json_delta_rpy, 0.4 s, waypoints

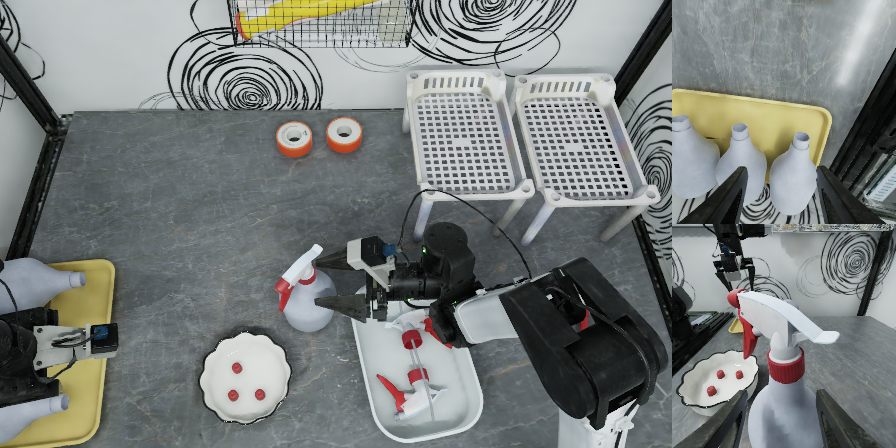R 319 10 128, 1 100 -7, 100 -1 -2, 59. L 195 366 149, 10 -1 -99, -97 -21 -9, 58. Camera 6 1 845, 50 -1 -87, -2 -100 0

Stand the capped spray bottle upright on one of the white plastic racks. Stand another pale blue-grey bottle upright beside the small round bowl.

{"right": {"position": {"x": 0.8, "y": -0.8, "z": -0.5}, "rotation": {"roll": -0.5, "pitch": 0.3, "yaw": -0.1}, "grip": 0.67}, "left": {"position": {"x": -21.0, "y": 31.5, "z": -4.5}, "rotation": {"roll": 8.0, "pitch": 7.3, "yaw": -6.2}}}
